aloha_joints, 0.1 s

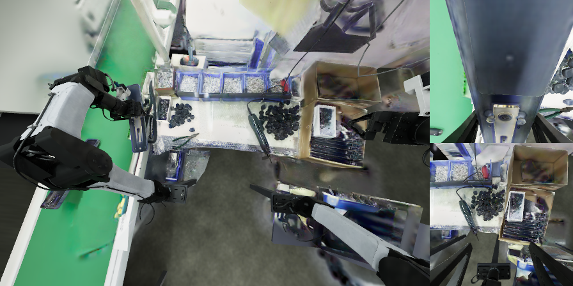R joints -12 77 98 -83 -6 -11, 280 -352 321, 49 1 -87, 1 -100 0, 95. L joints 26 111 93 -66 3 11, 355 476 114, 12 0 -99, 25 -97 3, 76. Camera 122 55 642, 23 5 -97, 8 -100 -3
[0.461, 1.942, 1.621, -1.150, 0.059, 0.196, 0.81, -0.213, 1.343, 1.719, -1.451, -0.104, -0.201, 1.00]

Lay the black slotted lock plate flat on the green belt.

[0.545, 2.006, 1.730, -1.252, 0.074, 0.375, 0.37, -0.213, 1.343, 1.719, -1.451, -0.104, -0.201, 1.00]
